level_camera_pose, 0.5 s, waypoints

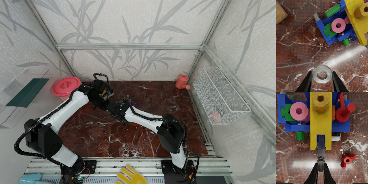R -87 697 339, -1 91 40, 100 1 1, 10. L -224 639 389, 13 97 22, 88 -1 -48, 31. Camera 797, 0 77 64, 100 0 0
R478674335499591540600501501010 L444660347513597522588499452031

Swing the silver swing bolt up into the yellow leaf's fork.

R478671344499597525600500502007 L444660347513597522588499452021
